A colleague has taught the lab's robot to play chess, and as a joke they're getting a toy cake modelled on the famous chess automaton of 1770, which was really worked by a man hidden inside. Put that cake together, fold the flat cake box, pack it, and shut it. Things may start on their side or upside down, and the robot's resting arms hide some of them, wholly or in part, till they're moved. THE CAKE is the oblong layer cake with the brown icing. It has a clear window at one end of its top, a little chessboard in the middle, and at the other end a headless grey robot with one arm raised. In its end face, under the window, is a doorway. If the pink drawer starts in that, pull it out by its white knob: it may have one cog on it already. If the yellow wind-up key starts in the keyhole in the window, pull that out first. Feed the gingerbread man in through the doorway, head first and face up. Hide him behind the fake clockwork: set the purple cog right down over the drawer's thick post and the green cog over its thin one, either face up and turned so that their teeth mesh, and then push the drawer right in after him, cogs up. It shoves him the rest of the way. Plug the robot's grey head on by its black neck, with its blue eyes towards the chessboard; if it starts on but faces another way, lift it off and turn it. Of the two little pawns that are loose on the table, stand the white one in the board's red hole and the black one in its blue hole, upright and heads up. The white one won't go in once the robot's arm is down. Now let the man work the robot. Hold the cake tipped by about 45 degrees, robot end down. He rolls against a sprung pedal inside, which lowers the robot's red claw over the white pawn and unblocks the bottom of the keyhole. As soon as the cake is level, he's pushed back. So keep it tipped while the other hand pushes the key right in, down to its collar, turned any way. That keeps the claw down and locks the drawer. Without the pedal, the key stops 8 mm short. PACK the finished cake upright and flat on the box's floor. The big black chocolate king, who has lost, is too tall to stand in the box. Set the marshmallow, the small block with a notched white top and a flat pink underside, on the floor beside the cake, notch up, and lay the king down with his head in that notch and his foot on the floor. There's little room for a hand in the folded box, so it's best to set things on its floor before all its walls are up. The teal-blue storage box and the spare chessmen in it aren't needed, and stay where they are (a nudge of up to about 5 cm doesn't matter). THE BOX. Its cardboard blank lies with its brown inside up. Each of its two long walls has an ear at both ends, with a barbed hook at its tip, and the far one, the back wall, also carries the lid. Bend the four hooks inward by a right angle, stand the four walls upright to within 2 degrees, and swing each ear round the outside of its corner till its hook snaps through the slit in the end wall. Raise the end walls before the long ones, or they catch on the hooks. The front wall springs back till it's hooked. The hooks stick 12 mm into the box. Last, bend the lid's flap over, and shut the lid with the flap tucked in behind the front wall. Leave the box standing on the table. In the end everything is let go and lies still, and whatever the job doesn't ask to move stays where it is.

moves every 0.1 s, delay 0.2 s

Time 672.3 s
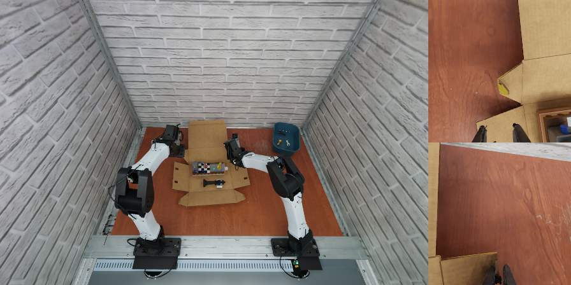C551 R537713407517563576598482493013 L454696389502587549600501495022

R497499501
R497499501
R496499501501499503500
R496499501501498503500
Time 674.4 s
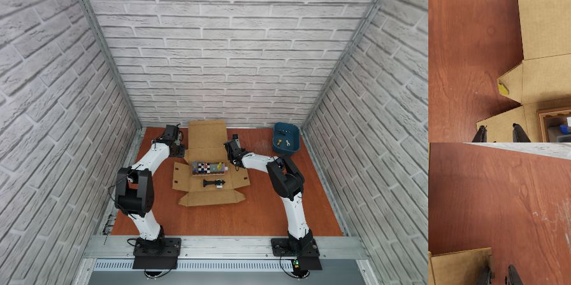C551 R538714406518563576598480493017 L454696389502587549600501495022

R495498501501498502500
R495498502501498502500
R496498502
R496498502
R496498502
R496498502501498502500
R493493495 L497502494499500495500
R491488488 L494504488497500489500
R492484482499498504500 L492505483496500484500
R491477478499498506500 L495503483496501482500
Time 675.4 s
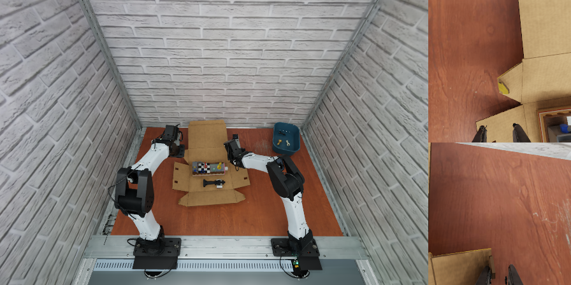C551 R539714406518563576598480493017 L453697388503587548600499495022

R497476478496496513500 L499503482496503480505
R502481478492494519500 L502504481496504479505
R507489477489492523507 L502505479495504479500
R510493478487492525507 L503505478495504479500
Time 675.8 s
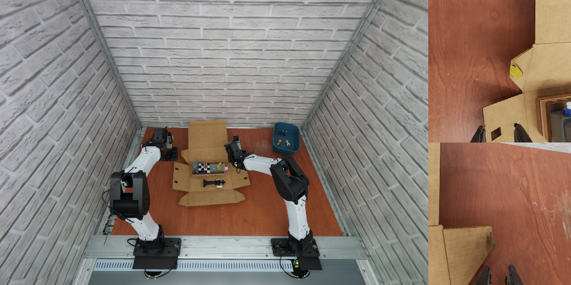C551 R538712400513566574599485496017 L448698383517588545598482499025

R509496477486491526507 L503504478495504479500
R504495475486489527500 L503503478495504478500
R501494474485488527505 L503502478496505478500
R500493473485488527500 L504502477496505478500
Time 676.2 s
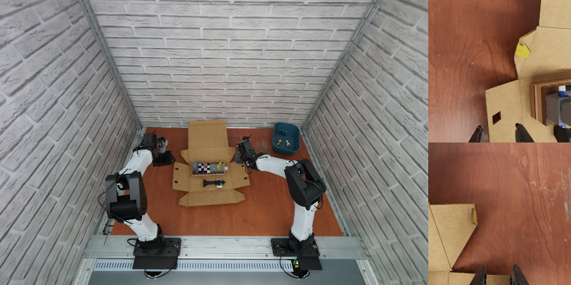C551 R545711394495575566600506501026 L445701378533585541593464501026

R500492473486488528500 L505504476495505478500
R501493471486488528500 L505505476494505477500
R501492470486487528500 L504506476494505477500
R500490470486487527500 L504510476493505476500
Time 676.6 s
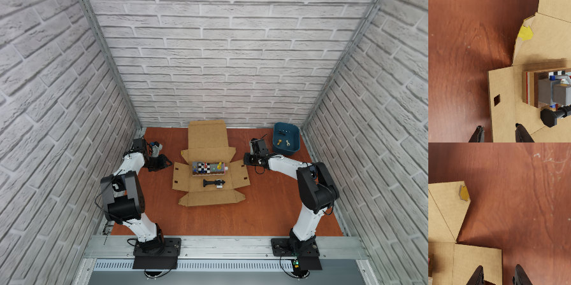C551 R550711387473580554596529504029 L442701372548579539585447502026

R499489469486486527500 L506513476492505477500
R499488468487485527500 L508514478493504478500
R500488467487485528500 L512517484495504483500
R500489466487485528500 L514520490496503488500
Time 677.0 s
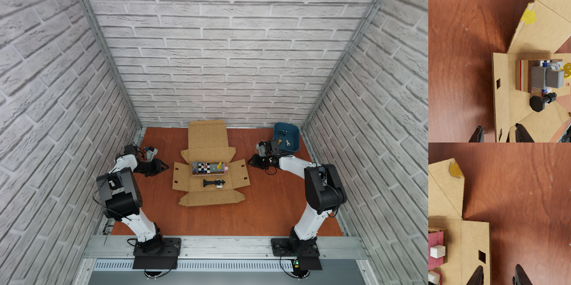C551 R555712381452578540586552503029 L439703367562570535574433504026

R495499471489487523500 L516521495497503491500
R489510476491488519500 L516522499498502493500
R482519482494491513500 L516518501499502494500
R480521486496493509500 L518515501499501495500
